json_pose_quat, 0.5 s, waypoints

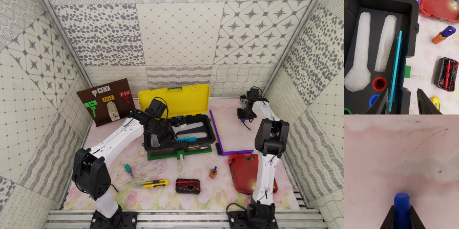R 550 -395 31, 34 -6 -94, 1 -100 7, 20. L 312 36 189, 9 -57 -82, -97 -25 7, 42. Camera -107 29 895, 62 2 -78, 0 -100 -2
{"right": {"position": [0.550, -0.395, 0.031], "rotation": [0.033, 0.984, 0.013, 0.174], "gripper": 0.020}, "left": {"position": [0.312, 0.036, 0.189], "rotation": [0.209, 0.760, -0.575, 0.218], "gripper": 0.042}}

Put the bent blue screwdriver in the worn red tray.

{"right": {"position": [0.499, -0.388, 0.065], "rotation": [0.042, 0.976, -0.005, 0.215], "gripper": 0.000}, "left": {"position": [0.304, 0.072, 0.185], "rotation": [0.194, 0.840, -0.464, 0.206], "gripper": 0.043}}
